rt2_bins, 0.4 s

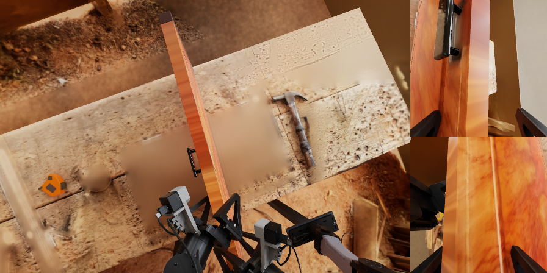R 255 47 399, 64 48 -60, -9 -73 -68, 74. L 359 37 424, 49 -69 -53, 0 -61 79, 90. Camera 490 54 917, 2 -7 -100, -33 -94 6

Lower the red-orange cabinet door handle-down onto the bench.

0 124 127 134 128 128 128 1 129 131 117 131 133 128 54
